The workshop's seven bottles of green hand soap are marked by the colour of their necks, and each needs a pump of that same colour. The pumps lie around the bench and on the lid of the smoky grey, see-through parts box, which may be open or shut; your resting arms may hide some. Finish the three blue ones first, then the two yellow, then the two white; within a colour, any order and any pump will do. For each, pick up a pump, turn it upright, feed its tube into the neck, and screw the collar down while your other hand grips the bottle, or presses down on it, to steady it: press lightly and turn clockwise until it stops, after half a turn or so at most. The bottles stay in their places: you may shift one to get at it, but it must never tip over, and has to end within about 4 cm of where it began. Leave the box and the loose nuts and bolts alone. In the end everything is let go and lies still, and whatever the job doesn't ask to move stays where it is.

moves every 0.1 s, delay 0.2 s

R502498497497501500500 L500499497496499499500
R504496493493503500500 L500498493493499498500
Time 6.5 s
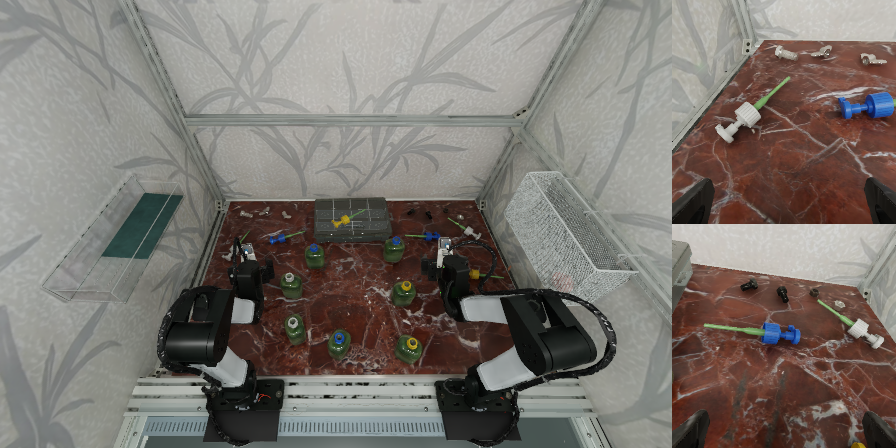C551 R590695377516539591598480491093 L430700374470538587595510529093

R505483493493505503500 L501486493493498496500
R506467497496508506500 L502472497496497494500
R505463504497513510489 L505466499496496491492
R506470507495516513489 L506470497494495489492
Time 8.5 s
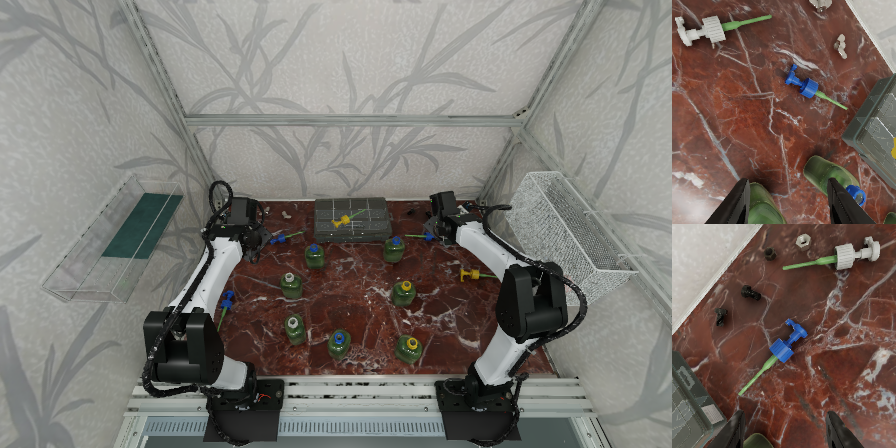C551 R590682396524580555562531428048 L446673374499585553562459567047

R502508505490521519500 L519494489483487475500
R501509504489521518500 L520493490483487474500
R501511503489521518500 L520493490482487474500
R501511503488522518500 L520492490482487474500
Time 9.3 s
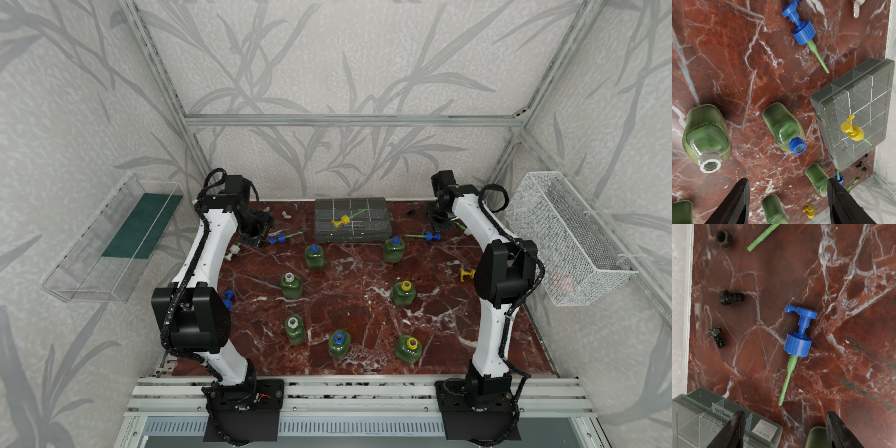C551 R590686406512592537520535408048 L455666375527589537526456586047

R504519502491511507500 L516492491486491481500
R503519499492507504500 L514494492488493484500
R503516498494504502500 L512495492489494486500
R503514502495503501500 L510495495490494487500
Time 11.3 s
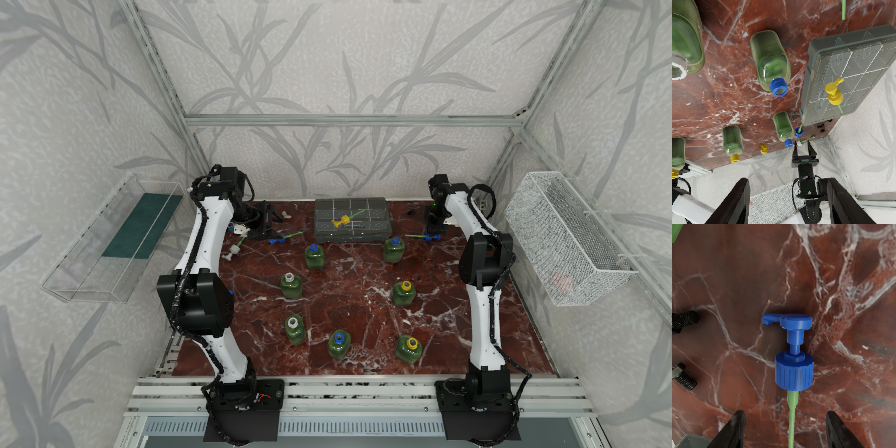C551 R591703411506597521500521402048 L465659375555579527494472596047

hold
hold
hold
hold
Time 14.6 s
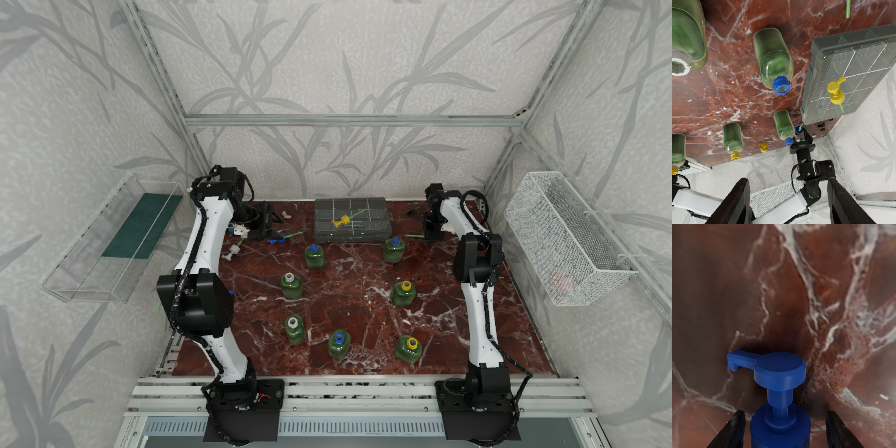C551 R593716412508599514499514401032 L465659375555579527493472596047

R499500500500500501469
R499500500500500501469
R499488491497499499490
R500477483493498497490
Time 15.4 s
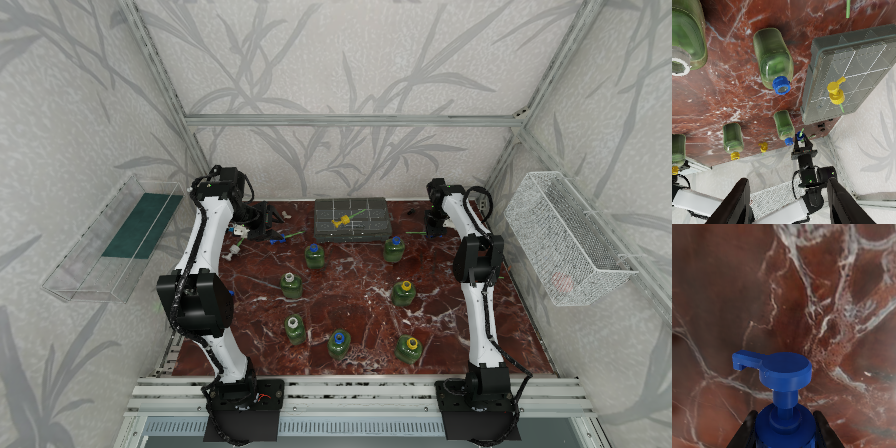C551 R594709413509598515500515401031 L465659375555579527493472596047

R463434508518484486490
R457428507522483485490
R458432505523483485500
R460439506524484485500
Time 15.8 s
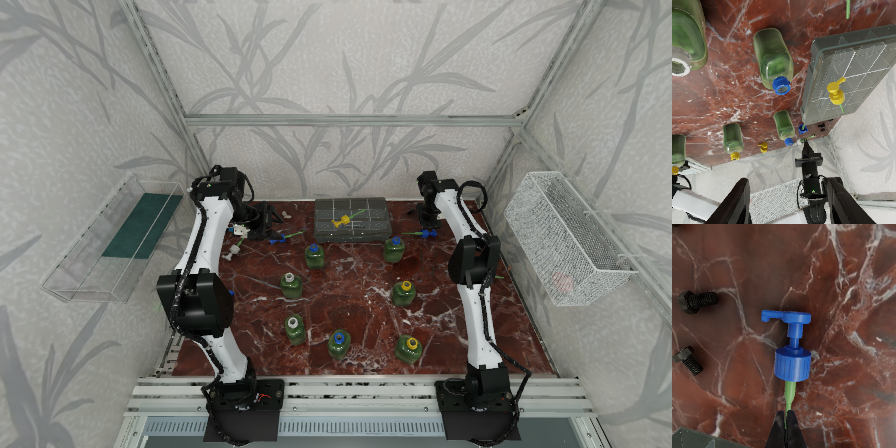C551 R582696414516595528516525405000 L465659375555579527493472596047

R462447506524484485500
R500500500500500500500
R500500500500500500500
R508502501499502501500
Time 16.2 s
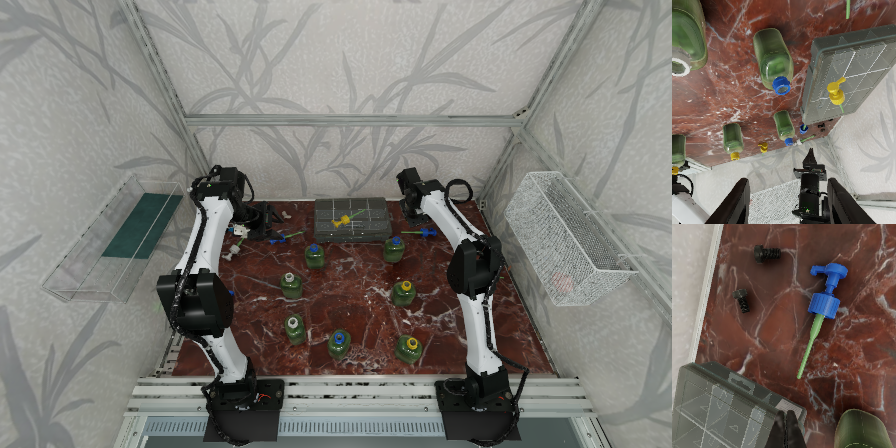C551 R568685412519588544535536413000 L465659375555579527493472596047

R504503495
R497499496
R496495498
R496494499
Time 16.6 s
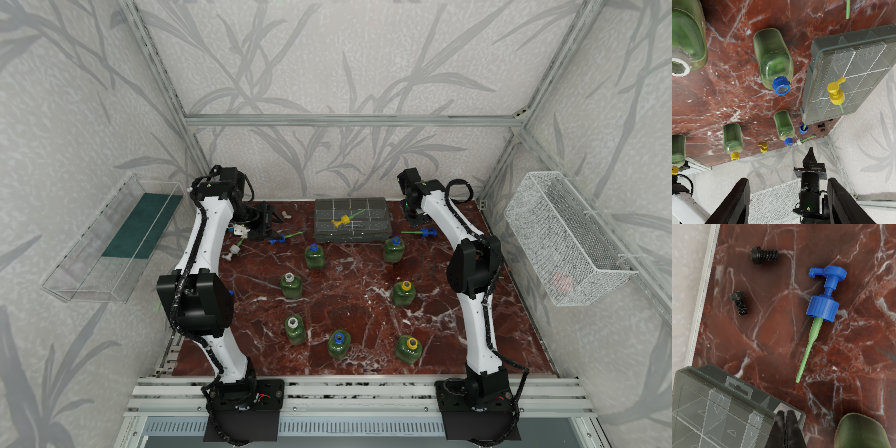C551 R572688413520589541532533411000 L465659375555579527493472596047

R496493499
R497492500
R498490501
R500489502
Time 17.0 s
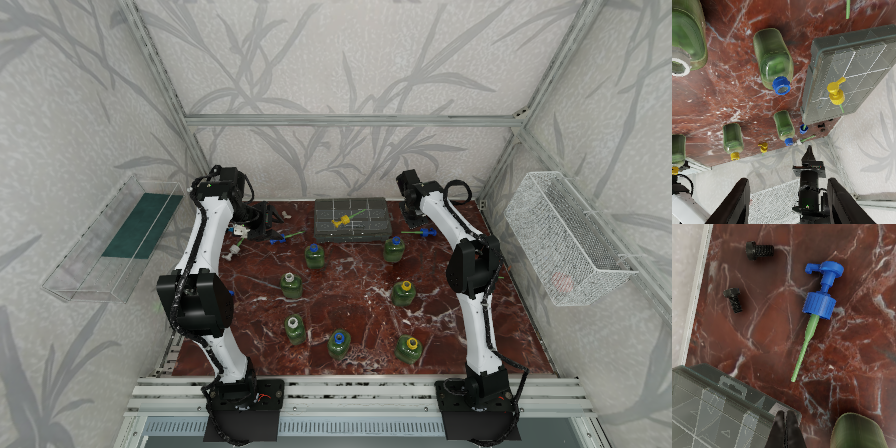C551 R571689412520589540532532411000 L465659375555579527493472596047

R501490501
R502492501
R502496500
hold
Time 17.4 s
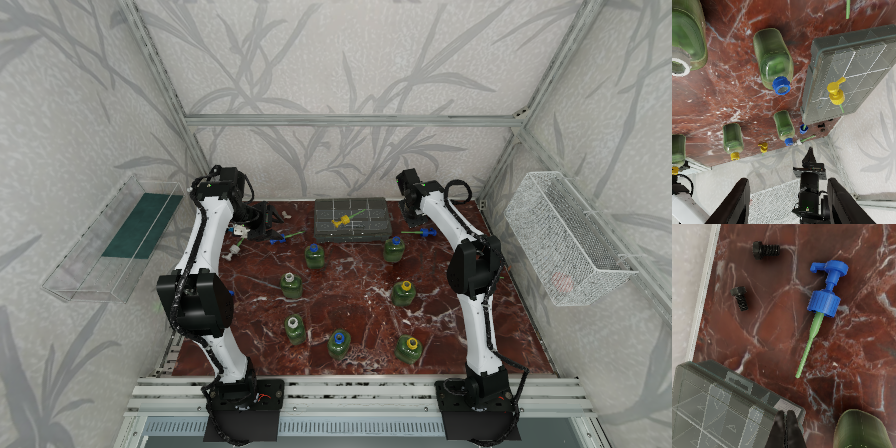C551 R571686413519588543532535412000 L465659375555579527493472596047

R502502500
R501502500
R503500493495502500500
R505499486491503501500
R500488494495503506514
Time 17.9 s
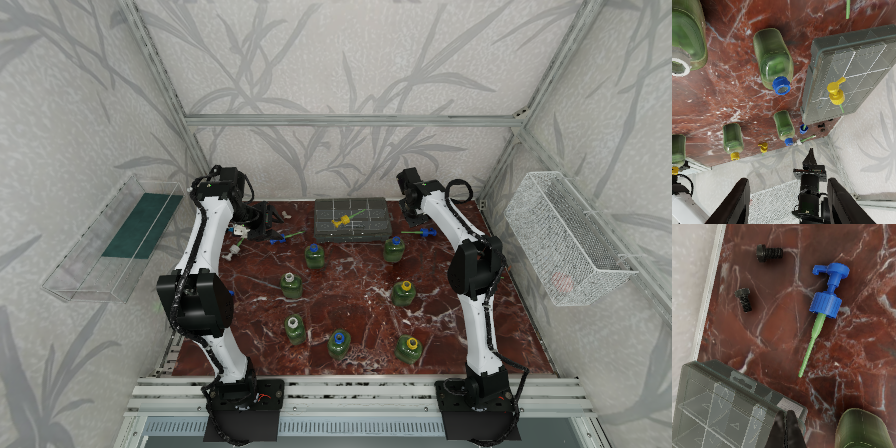C551 R571686412520588542532535412000 L465659375555579527493472596047

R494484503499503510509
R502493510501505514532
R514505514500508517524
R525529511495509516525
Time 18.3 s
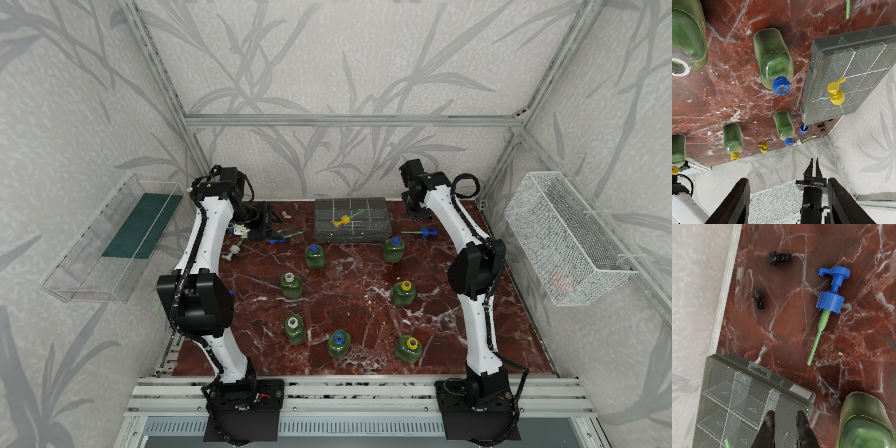C551 R570676413516587546529540413016 L465659375555579527493472596047

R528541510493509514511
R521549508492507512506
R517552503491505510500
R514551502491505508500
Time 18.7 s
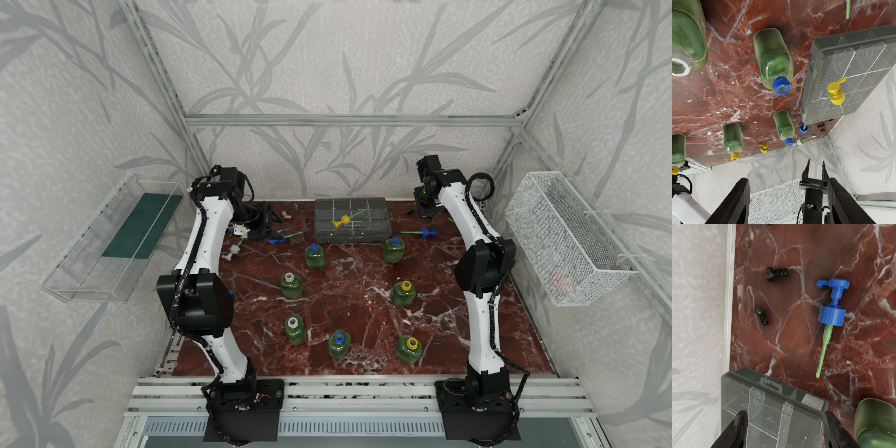C551 R581679415510590543513541410044 L465659375555579527493472596047

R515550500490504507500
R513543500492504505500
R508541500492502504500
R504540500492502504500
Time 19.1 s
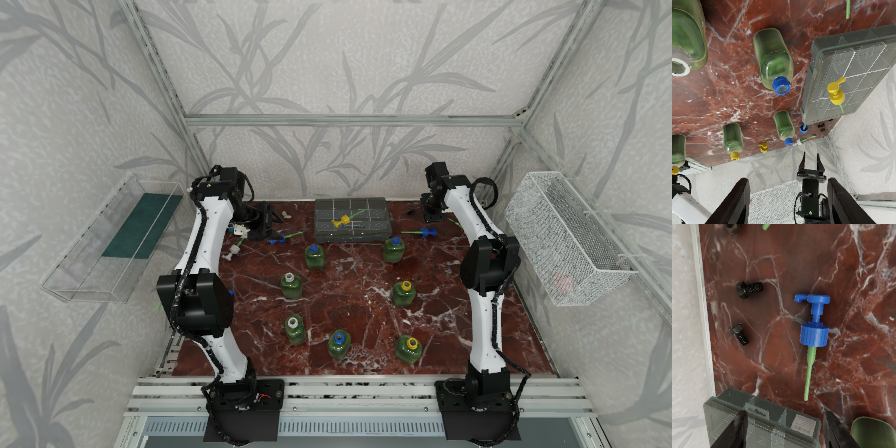C551 R587687415508592537507537407045 L465659375555579527493472596047

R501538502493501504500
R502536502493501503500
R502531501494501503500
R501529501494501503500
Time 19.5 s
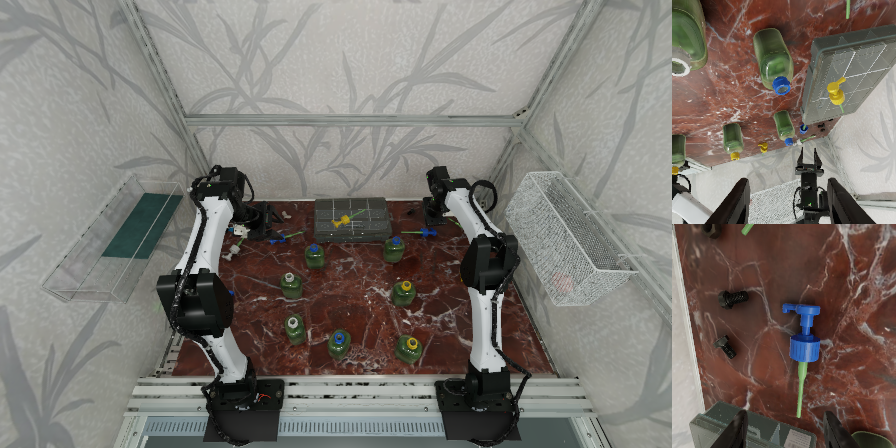C551 R588693415508594534506533406045 L465659375555579527493472596047

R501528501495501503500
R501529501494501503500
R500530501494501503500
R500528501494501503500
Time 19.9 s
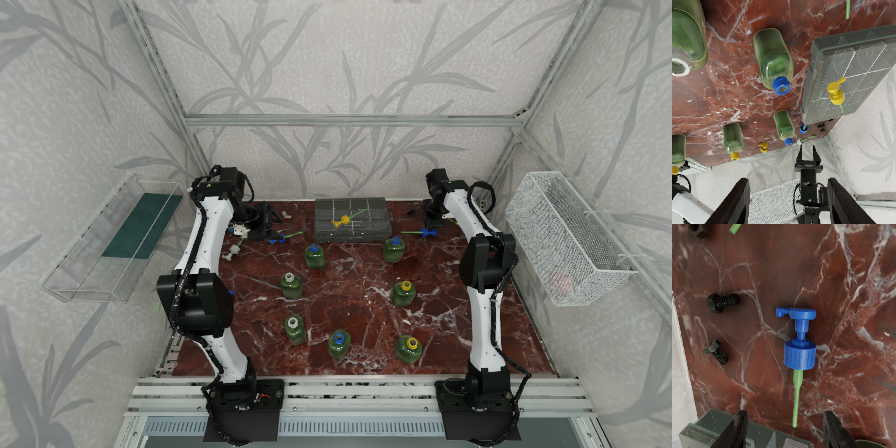C551 R588695415508594532506532405045 L465659375555579527493472596047

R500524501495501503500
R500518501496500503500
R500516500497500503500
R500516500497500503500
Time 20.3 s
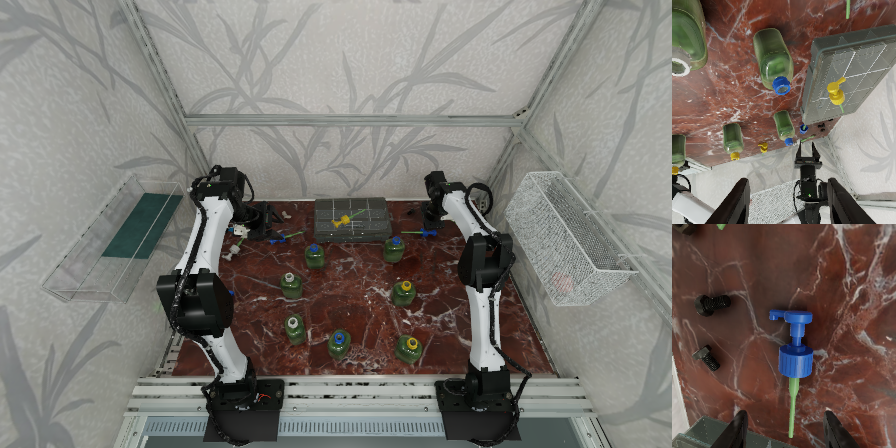C551 R588698415508595530506530405045 L465659375555579527493472596047

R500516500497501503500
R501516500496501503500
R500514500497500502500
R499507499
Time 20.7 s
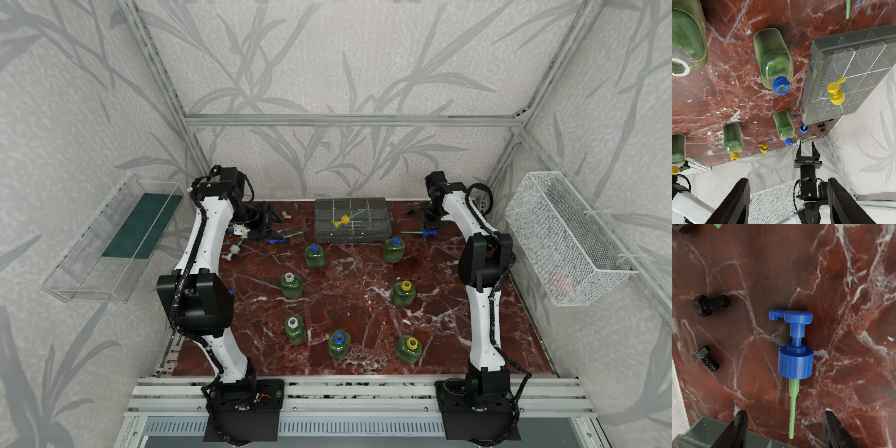C551 R589700415507595529505529404045 L465659375555579527493472596047

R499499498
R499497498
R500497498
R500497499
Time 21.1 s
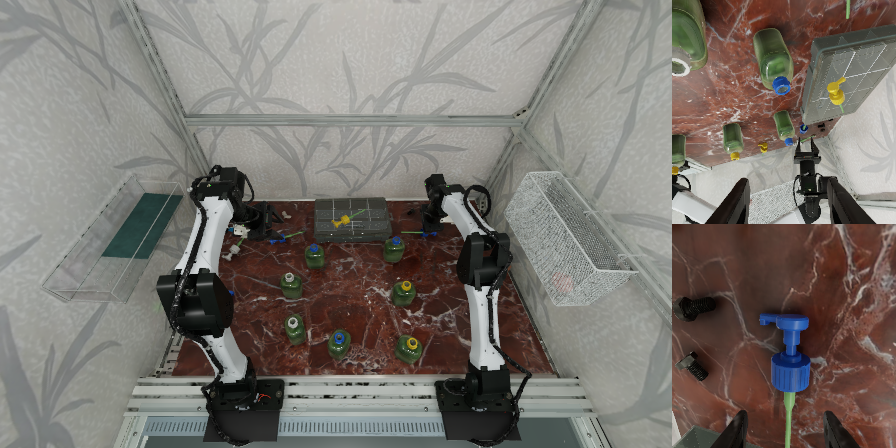C551 R588703415506596528504527404045 L465659375555579527493472596047

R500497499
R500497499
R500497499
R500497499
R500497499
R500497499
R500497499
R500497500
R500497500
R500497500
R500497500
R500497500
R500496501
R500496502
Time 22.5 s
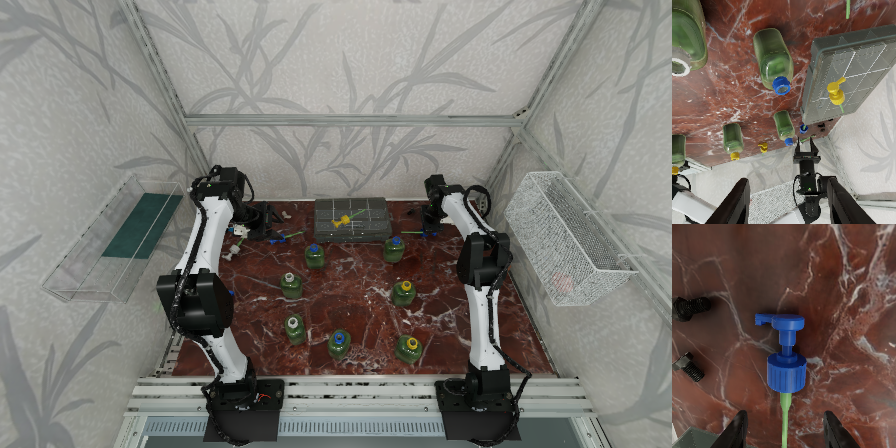C551 R589703415506596527504526404045 L465659375555579527493472596046

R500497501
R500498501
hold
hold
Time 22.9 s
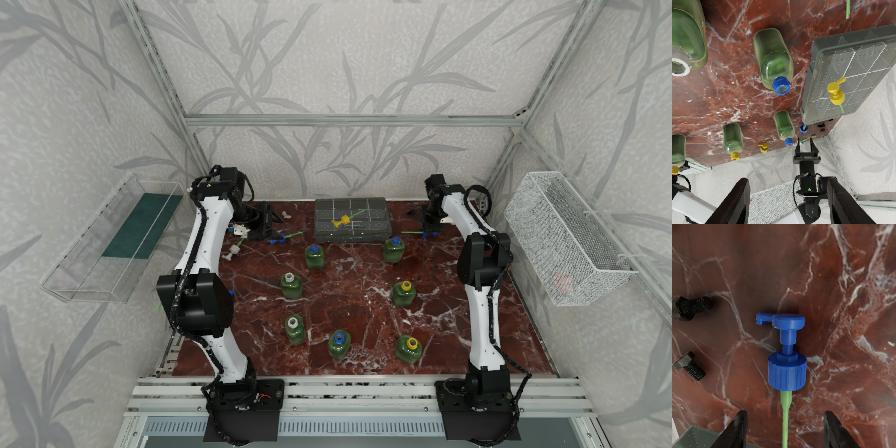C551 R589703415506596527504527404045 L465659375555579527493472596046

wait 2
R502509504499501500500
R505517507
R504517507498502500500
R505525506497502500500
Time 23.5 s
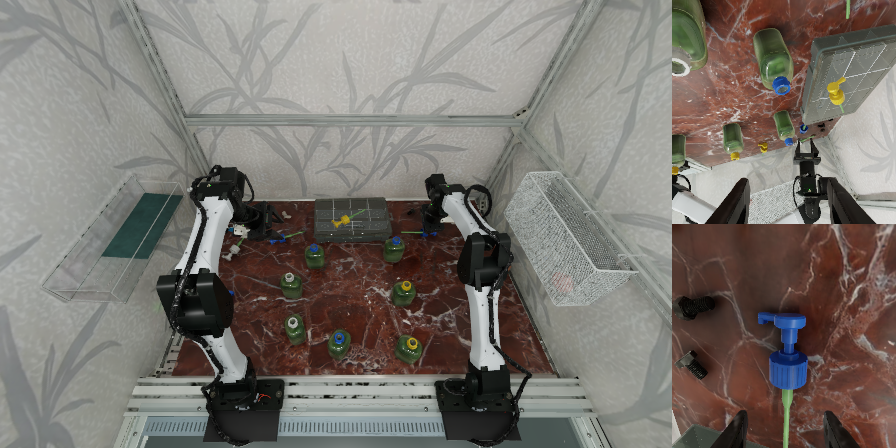C551 R588702415506596528504528404045 L465659375555579527493472596046

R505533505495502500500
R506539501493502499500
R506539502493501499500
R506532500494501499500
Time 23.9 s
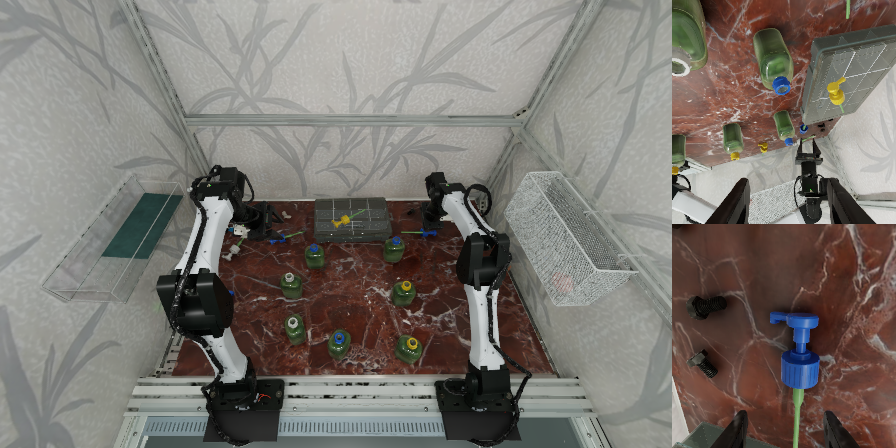C551 R588703417506596529504529404045 L465659375555579527493472596046

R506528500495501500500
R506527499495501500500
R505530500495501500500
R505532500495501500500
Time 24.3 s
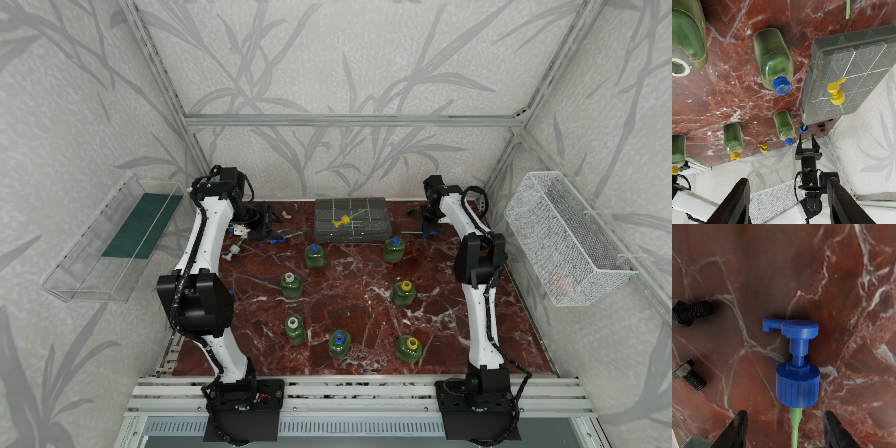C551 R589706418506596527504527404045 L465659375555579527493472596046

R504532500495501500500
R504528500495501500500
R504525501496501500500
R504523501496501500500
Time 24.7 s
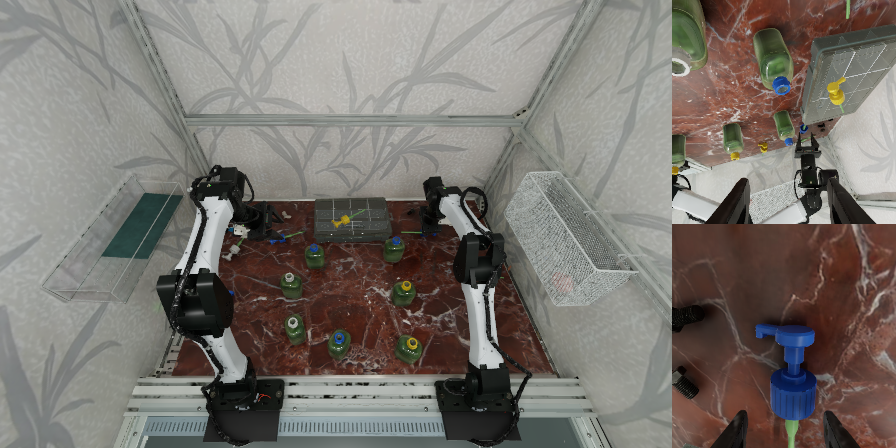C551 R589709417506596526503525403045 L465659375555579527493472596046

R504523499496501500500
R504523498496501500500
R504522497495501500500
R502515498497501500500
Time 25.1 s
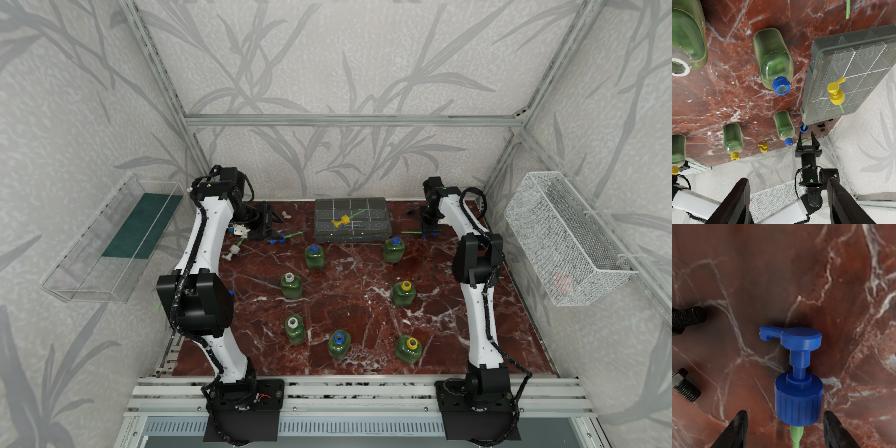C551 R589710418506596526503526403045 L465659375555579527493472596046

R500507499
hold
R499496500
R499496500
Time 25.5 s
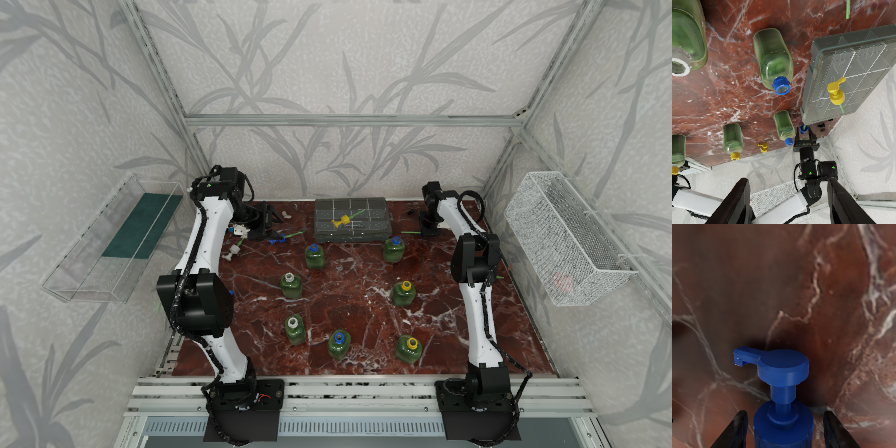C551 R590716418506597522503522402045 L465659375555579527493472596046

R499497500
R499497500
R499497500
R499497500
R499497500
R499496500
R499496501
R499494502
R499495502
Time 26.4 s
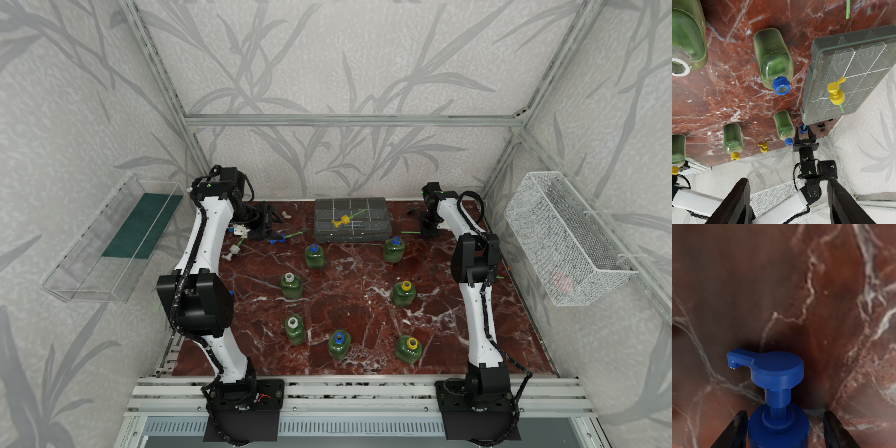C551 R590716417506598521502521402045 L465659375555579527493472596046

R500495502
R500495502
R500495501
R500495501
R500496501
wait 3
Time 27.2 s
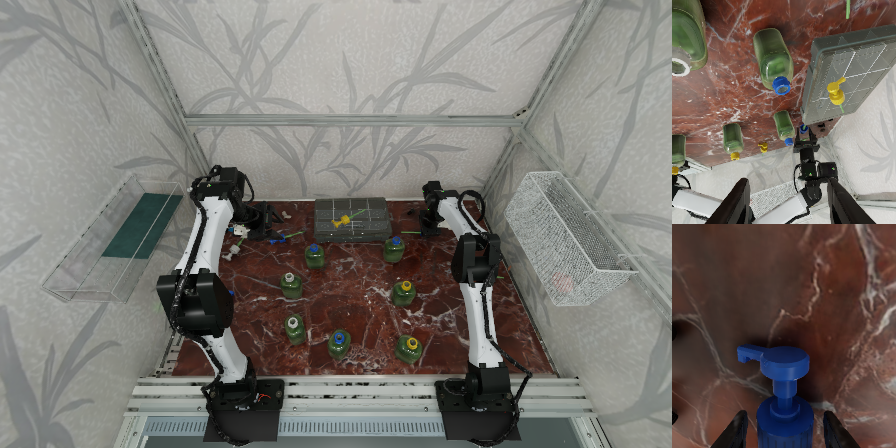C551 R590714418506597523502523403045 L465659375555579527493472596046

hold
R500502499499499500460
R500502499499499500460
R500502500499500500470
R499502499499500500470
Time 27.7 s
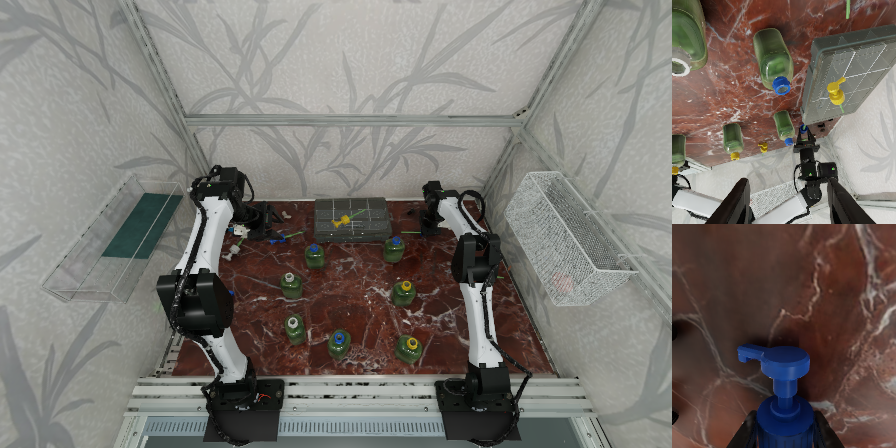C551 R590714418506597523502523403031 L465659375555579527493472596046

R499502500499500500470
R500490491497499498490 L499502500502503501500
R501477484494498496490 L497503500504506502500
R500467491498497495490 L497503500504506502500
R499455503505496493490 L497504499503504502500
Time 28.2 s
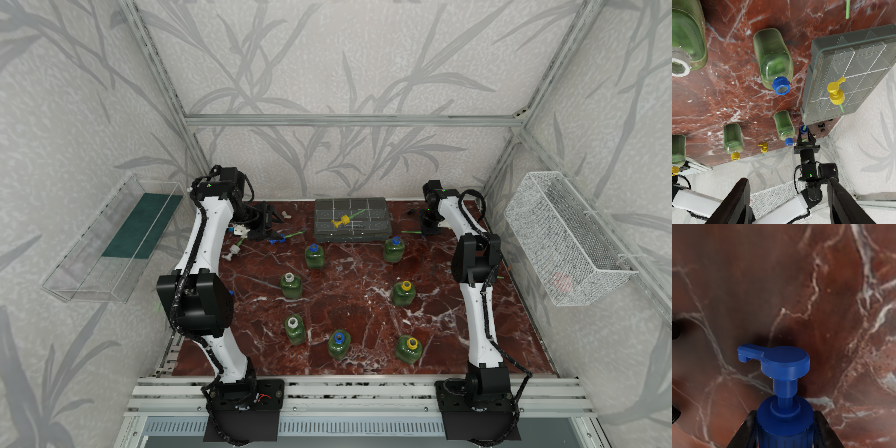C551 R590713417507597521502521402031 L465659375555579527494472596046

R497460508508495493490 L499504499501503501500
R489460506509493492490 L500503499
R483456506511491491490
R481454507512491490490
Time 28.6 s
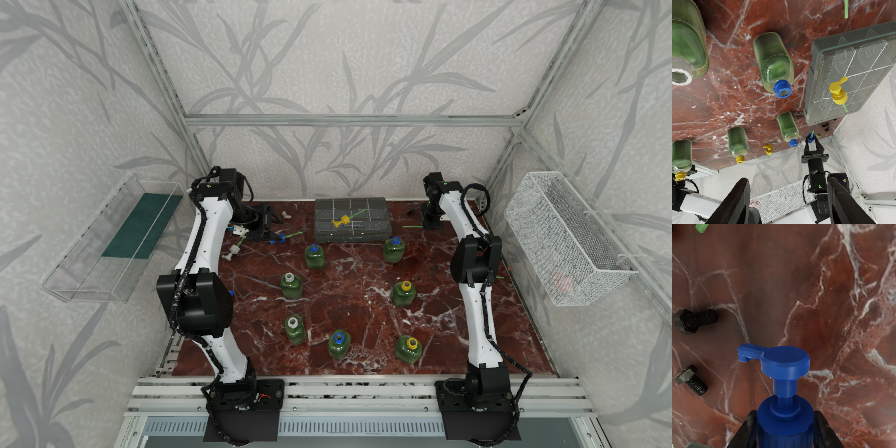C551 R590704418510596525505524403031 L464660374555579526498470595046

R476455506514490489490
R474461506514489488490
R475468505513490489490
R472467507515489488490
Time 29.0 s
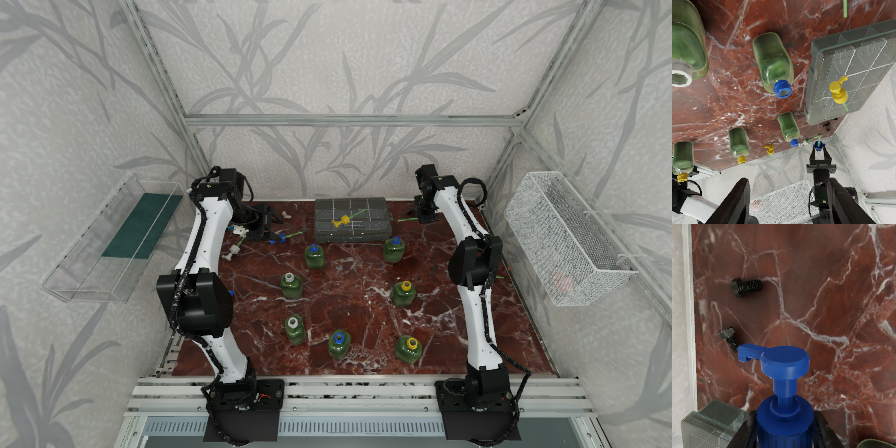C551 R581690418515592537518534408031 L464660374555579526499469595046

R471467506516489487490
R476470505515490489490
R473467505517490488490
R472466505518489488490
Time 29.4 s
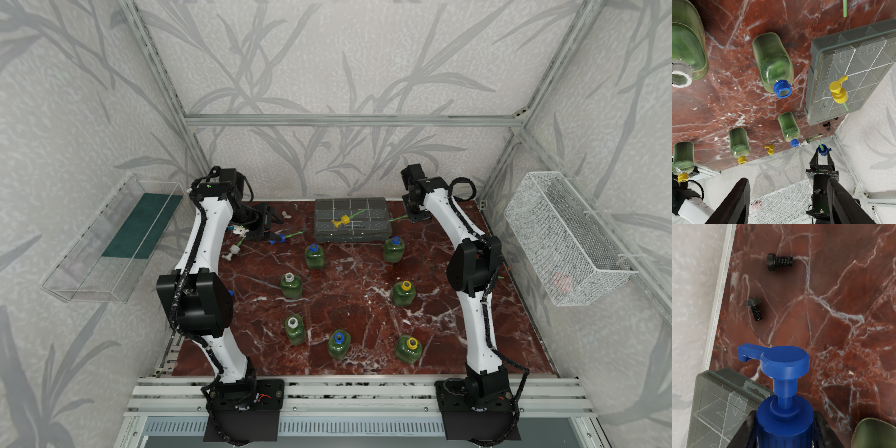C551 R571684417518587546531539413031 L464660374555579526499469595046

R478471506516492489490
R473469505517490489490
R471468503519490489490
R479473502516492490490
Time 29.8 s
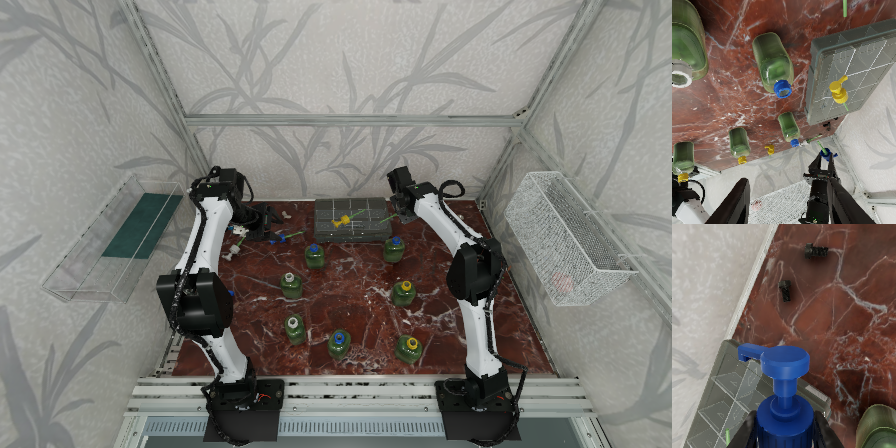C551 R560677415519578559546546424031 L464660374555579526499469595046

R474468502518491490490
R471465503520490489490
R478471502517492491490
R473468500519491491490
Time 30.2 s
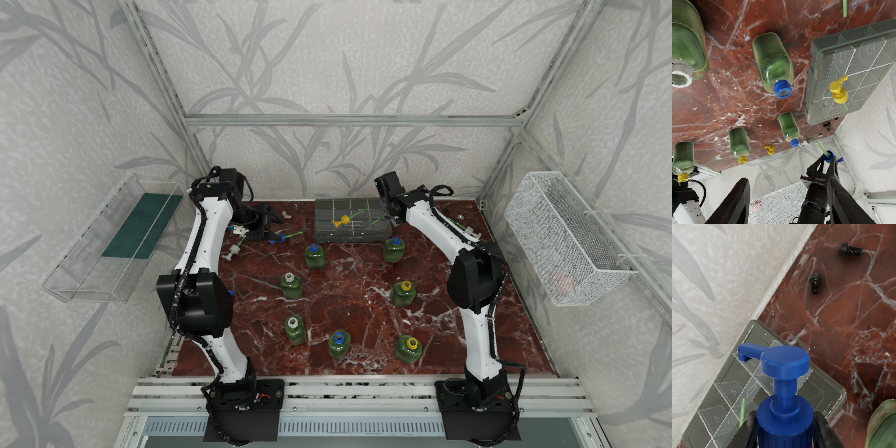C551 R552673412519570569559548435031 L464660374555579526499469595046

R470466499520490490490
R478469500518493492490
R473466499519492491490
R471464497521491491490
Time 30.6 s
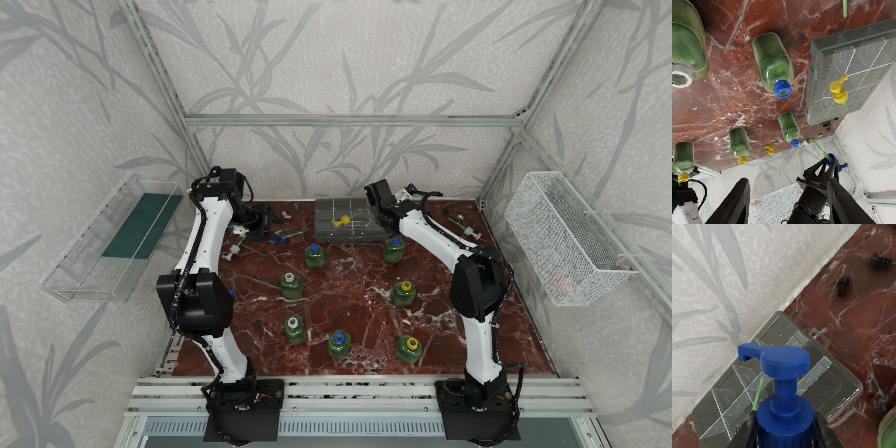C551 R542669409516560579571549449031 L464660374555579526499469595046

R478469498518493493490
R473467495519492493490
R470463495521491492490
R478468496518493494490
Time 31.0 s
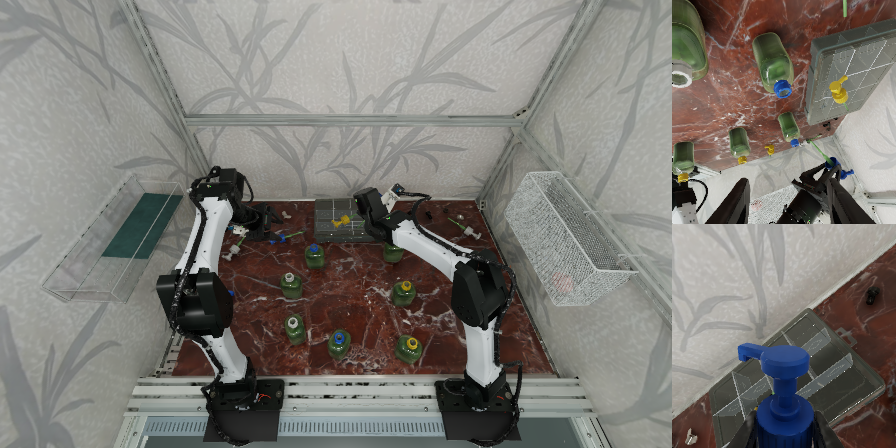C551 R534666407512550586579548461031 L464660374555579526499469595046

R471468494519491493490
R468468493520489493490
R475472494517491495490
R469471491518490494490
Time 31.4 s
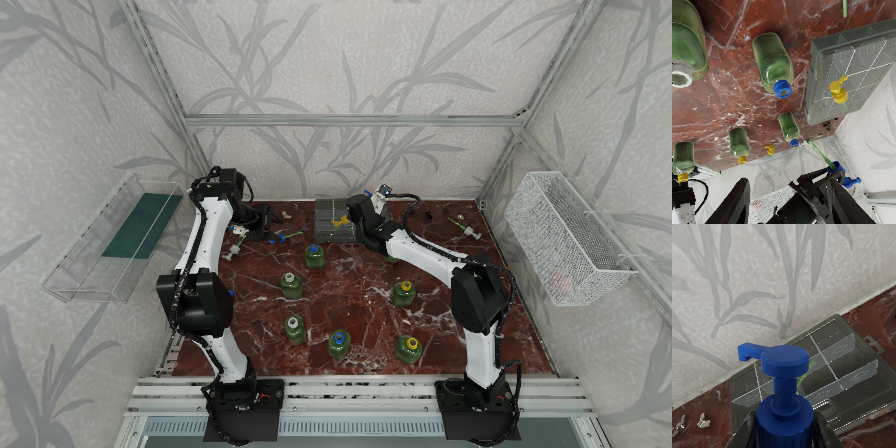C551 R524662404505537593587544478031 L464660374555579526499469595046

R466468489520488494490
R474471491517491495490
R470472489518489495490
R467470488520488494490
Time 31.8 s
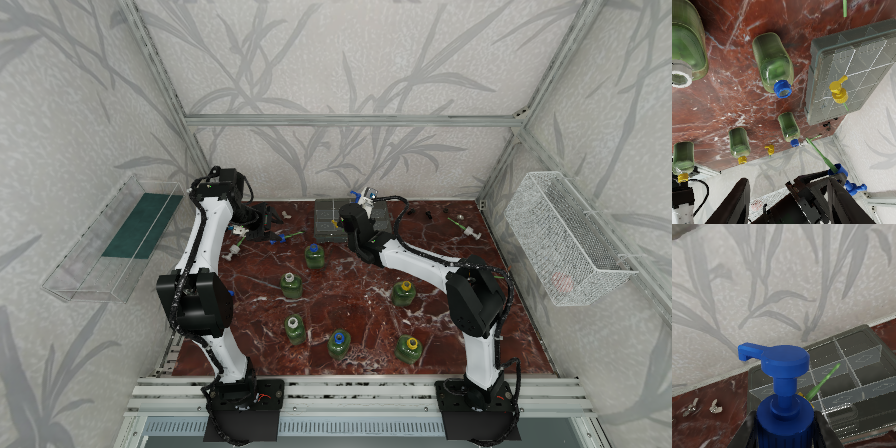C551 R514660399496527596593536494031 L464660374555579526499469595046

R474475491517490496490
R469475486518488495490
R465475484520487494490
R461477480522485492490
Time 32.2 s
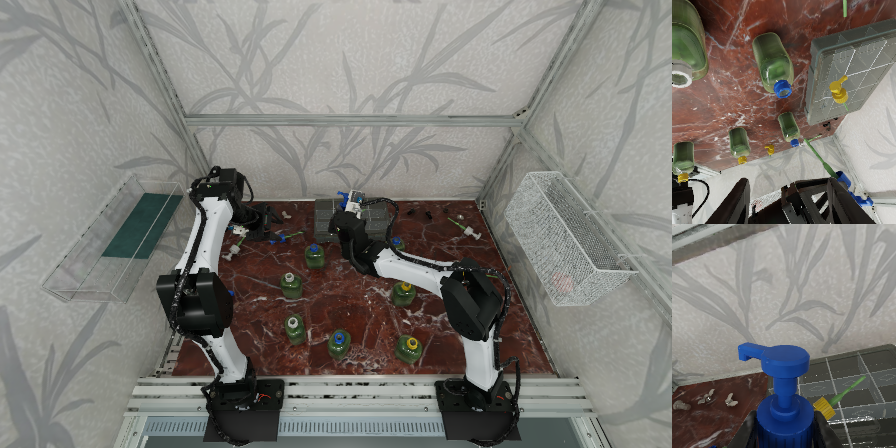C551 R506655396487515598595529508031 L464660374555579526499469595046

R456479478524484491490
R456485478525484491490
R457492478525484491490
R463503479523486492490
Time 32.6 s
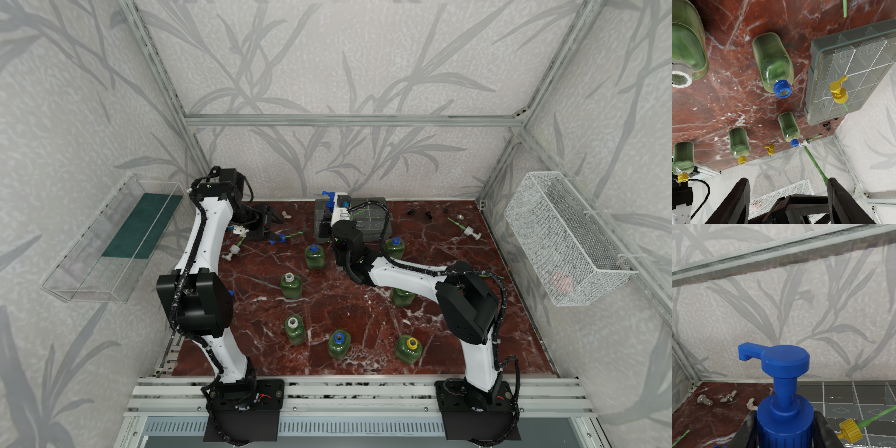C551 R495648389474499597595518526031 L464660374555579526499469595046

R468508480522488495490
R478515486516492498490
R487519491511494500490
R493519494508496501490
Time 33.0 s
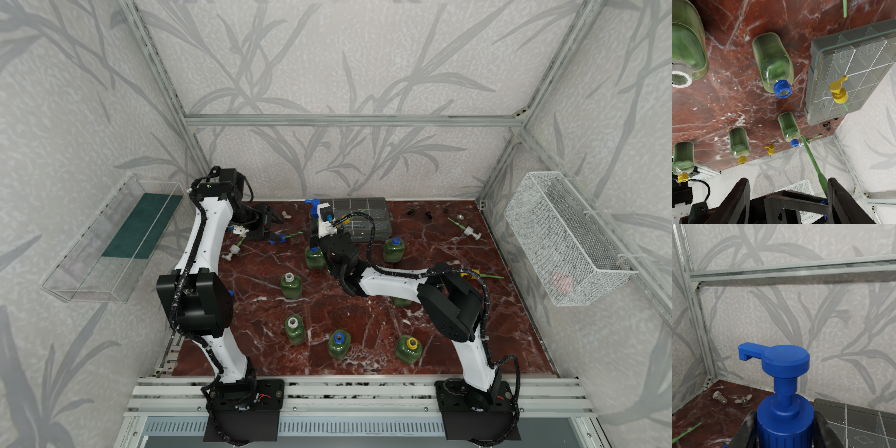C551 R486652385462487592592503539031 L464660374555579526499469595046

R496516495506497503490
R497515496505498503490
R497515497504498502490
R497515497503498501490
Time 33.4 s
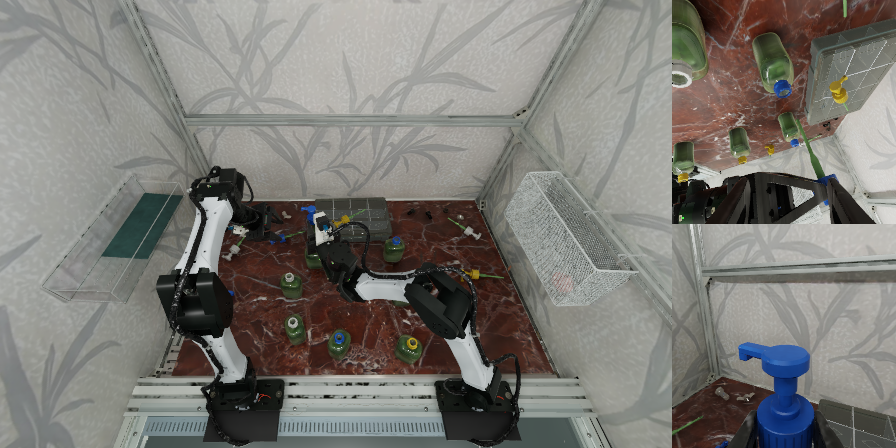C551 R485657384461484591592501540031 L464660374555579526499469595046

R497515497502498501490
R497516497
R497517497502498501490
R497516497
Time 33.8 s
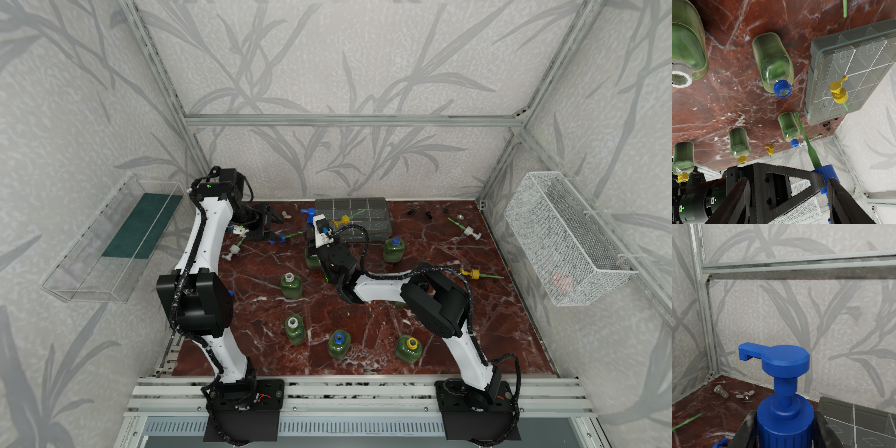C551 R484659384461484591592501540031 L464660374555579526499469595046

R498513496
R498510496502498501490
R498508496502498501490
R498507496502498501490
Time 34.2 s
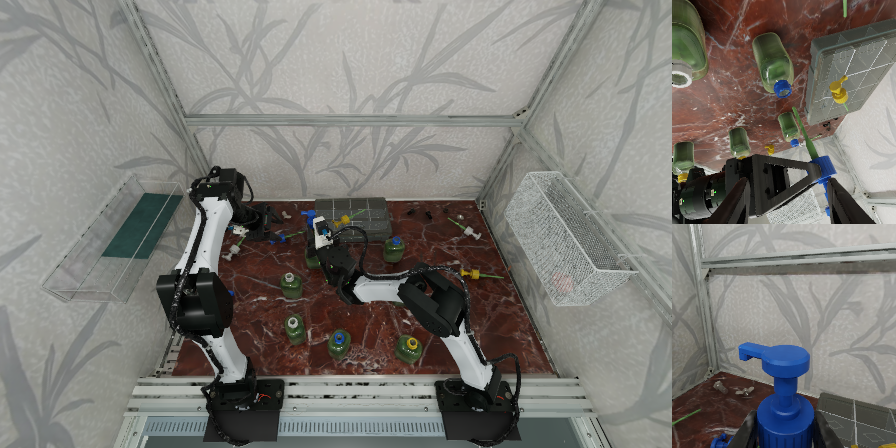C551 R484662384461485591592500540031 L464660374555579526499469595046

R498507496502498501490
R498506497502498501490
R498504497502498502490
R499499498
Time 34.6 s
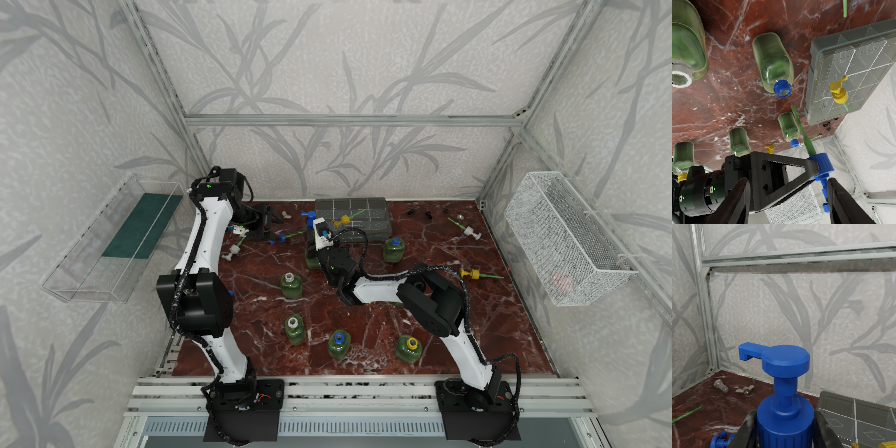C551 R484663384460485590591500540031 L464660374555579526499469595046

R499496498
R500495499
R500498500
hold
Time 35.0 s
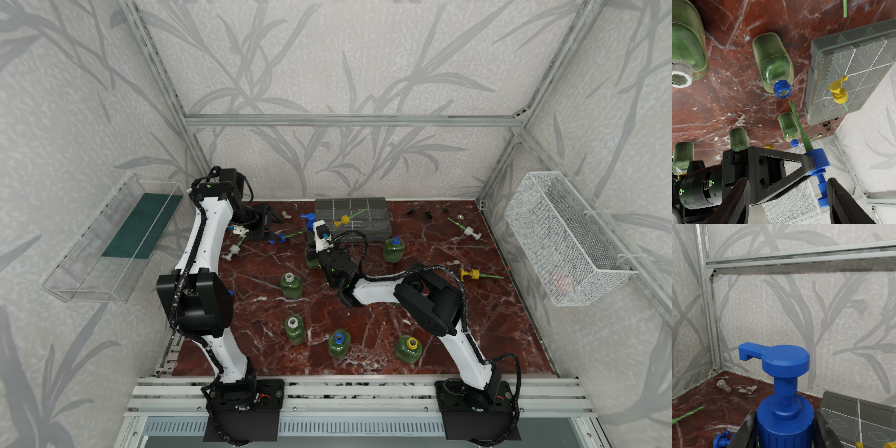C551 R484664384459483590591501542031 L464660374555579526499469595046

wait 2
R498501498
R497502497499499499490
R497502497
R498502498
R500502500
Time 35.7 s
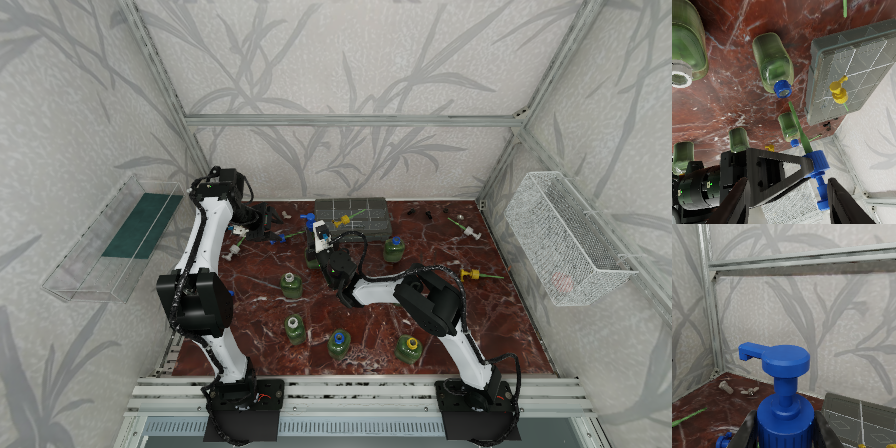C551 R483664383458482589590501543031 L464660374555579526499469595046

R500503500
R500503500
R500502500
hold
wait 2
